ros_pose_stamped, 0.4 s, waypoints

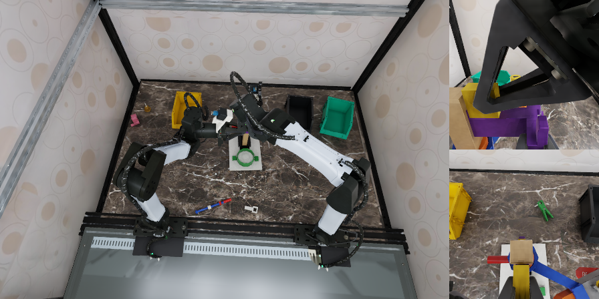R 352 -14 271, 72 5 -69, 6 -100 -1, 12. L 314 12 239, 7 -100 -2, -100 -7 0, 14. Camera -156 48 978, 46 3 -89, 5 -100 0
right_pose: {position: {x: 0.3519, y: -0.0139, z: 0.2707}, orientation: {x: -0.919, y: -0.023, z: -0.394, w: 0.017}}
right_gripper: {position: 0.0116}
left_pose: {position: {x: 0.3145, y: 0.0124, z: 0.2393}, orientation: {x: 0.523, y: -0.486, z: 0.513, w: 0.478}}
left_gripper: {position: 0.0136}

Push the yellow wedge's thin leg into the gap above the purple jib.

right_pose: {position: {x: 0.3525, y: -0.0124, z: 0.2708}, orientation: {x: -0.919, y: -0.017, z: -0.394, w: 0.021}}
right_gripper: {position: 0.0365}
left_pose: {position: {x: 0.3145, y: 0.0125, z: 0.2393}, orientation: {x: 0.522, y: -0.486, z: 0.514, w: 0.477}}
left_gripper: {position: 0.0377}
